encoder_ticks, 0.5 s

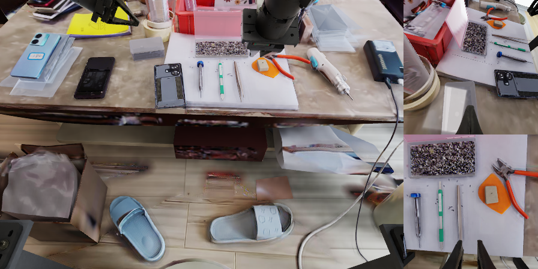R joints 44 115 95 -49 15 42, 367 -109 110, 43 6 -90, 0 -100 -6, 19. L joints -9 149 137 -64 55 60, 511 183 98, 1 -83 -56, -97 -14 19, 0. Camera -86 4 417, 60 1 -80, 1 -100 0
2549,3351,3124,1494,2222,2527,19,1949,3743,3607,1315,2677,2731,0

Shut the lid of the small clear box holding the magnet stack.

2549,3332,3124,1488,2222,2527,19,1949,3752,3615,1309,2678,2729,0
